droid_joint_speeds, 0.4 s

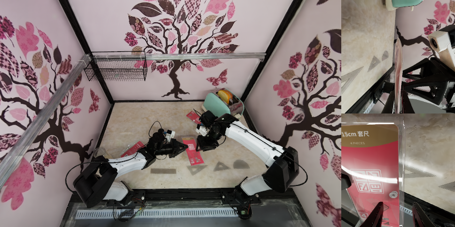R joints 33 86 76 -74 -20 24, 200 -102 182, -10 34 -94, 19 -92 -35, 40. L joints -42 79 31 30 35 -81, 216 -19 179, 20 -94 -26, 7 -26 96, 9. Camera -129 64 881, 64 -1 -76, -2 -100 -1

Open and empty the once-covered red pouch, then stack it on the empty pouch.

[0.03, 0.00, -0.09, 0.10, 0.01, 0.03, 0.56, 0.00, 0.00, 0.00, 0.01, 0.01, -0.02, 0.98]
